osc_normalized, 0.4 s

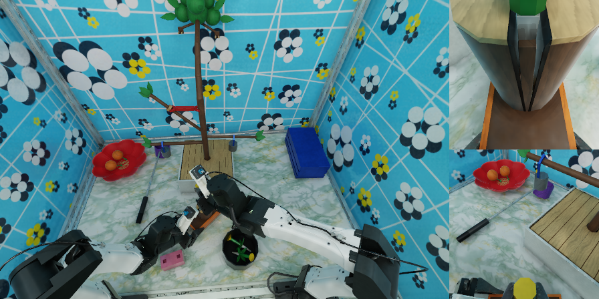R 287 19 236, 67 58 -47, 66 -75 2, 15. L 245 51 45, 55 -64 -53, -75 -66 0, 62. Camera -65 -43 839, 65 -4 -76, -7 -100 -1

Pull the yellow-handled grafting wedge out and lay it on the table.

[0.004, 0.013, 0.062, 0.012, -0.006, 0.012, 1.00, -0.003, 0.000, 0.002, 0.006, 0.002, 0.001, -0.21]
